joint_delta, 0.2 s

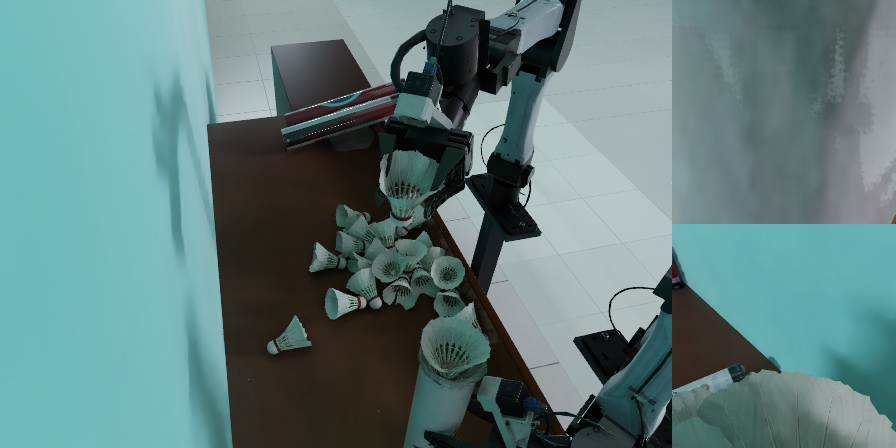R joints 39 96 98 -21 -11 0, 381 122 515, 60 74 -32, 76 -64 -6, 54. L joints 30 107 24 69 72 13, 346 248 250, 74 -67 -7, -67 -74 2, 66. Camera 552 524 875, -17 -72 -68, -97 23 0

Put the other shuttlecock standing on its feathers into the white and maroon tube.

R549547540546545508495 L500500500500500500494
